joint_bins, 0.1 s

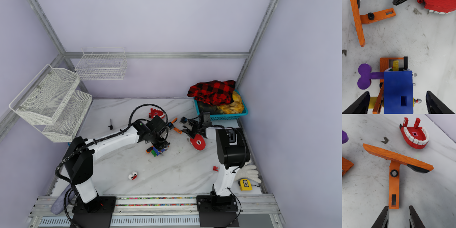R joints 5 108 55 4 -40 -50, 418 -160 61, 43 68 -59, 89 -42 17, 27. L joints -48 105 83 -44 -2 5, 295 -20 125, 28 -28 -92, -78 -62 -5, 75. Camera -105 -70 883, 62 -1 -79, -1 -100 1

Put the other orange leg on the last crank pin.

128 129 128 129 128 128 73 128 128 128 128 128 128 212
